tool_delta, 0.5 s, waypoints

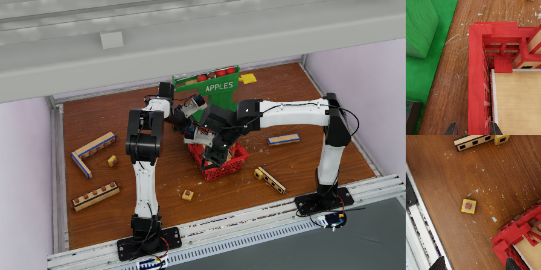R 22 976 777, -46 89 4, 18 5 98, 55. L -13 1061 1013, 65 69 32, 44 0 -90, 27. Camera 1164, 1 74 67, 100 -1 0

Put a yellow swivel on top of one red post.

R492475576490506510501 L500500500500500500501
